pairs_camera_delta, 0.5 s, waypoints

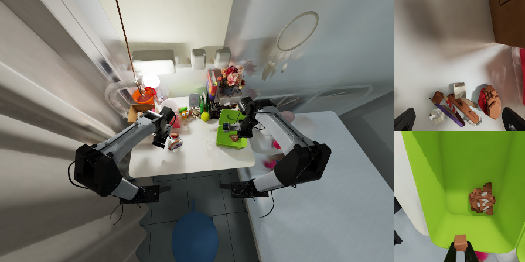R 254 29 658, 2 52 85, 17 -84 51, 11. L -198 44 687, -12 36 92, 27 -88 38, 95. Camera 730, 2 -42 -91

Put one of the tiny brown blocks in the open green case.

R: position x=+2 y=+8 z=-6 rotation rx=-3.2 ry=-0.6 rz=-0.2 grip=-11 | L: position x=+8 y=+5 z=+8 rotation rx=-1.9 ry=-1.6 rz=-4.8
